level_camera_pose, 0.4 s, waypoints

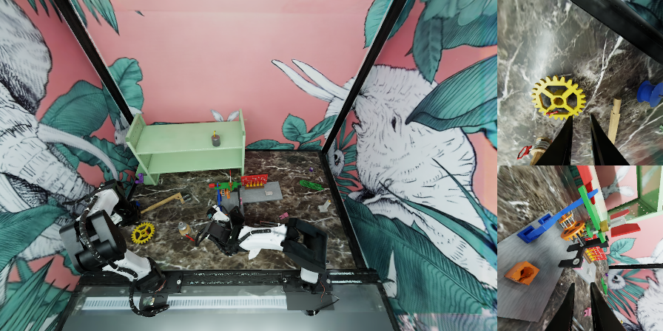R -42 772 369, 8 39 92, 46 -83 31, 19. L -489 823 336, 0 100 0, -47 0 88, 22. Camera 891, 2 77 63, 100 -2 0
R489693342508539592546417531019 L378706334500600500453500588022

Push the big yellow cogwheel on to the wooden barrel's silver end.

L378710333499600499453500588022
